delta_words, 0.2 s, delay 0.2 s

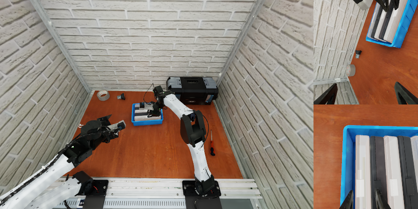R -52 698 471, -57 82 -1, -9 -6 99, 32. L -243 592 343, 21 46 86, 36 78 -51, 87. Camera 800, 1 78 63, 100 -1 0

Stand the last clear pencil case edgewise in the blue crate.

R right 44 up 54 near 25 tipnear 2 ccw 1 tipright 1 close 1 L right 0 tipaway 0 close 1
